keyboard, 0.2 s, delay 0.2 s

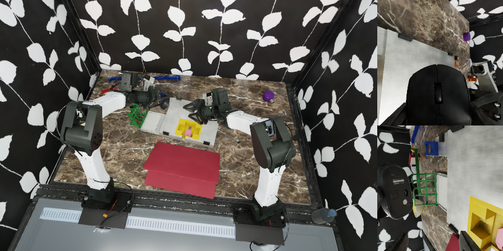R 11 779 574, -81 46 36, 42 89 -18, 55. L -101 759 629, 82 48 31, 53 -84 -10, 61. Camera 909, 1 84 54, 100 -2 0

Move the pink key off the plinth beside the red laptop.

R> f6 s4 k2 q1 l7 x18 L> a11 f7 s2 i1 e1 j8 x6
